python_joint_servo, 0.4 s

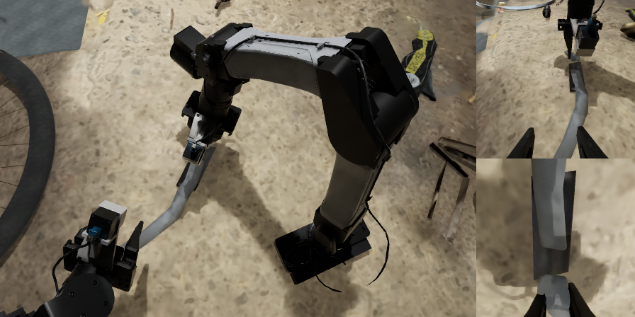R joints 22 109 71 -57 -10 -115, 282 -162 39, -14 14 -98, 69 72 1, 23. L joints -79 61 17 12 -33 -19, 147 38 119, 67 -60 -44, -67 -74 -1, 44. Camera 2 4 715, 29 -29 -91, -39 -90 16
right.servo_j([0.382, 1.897, 1.246, -0.998, -0.180, -2.004])
right.gripper.move(0.023)
left.servo_j([-1.377, 1.070, 0.302, 0.210, -0.571, -0.324])
left.gripper.move(0.044)

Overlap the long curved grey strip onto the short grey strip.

right.servo_j([0.435, 1.850, 1.190, -0.994, -0.192, -1.937])
right.gripper.move(0.018)
left.servo_j([-1.377, 1.069, 0.301, 0.210, -0.571, -0.323])
left.gripper.move(0.045)
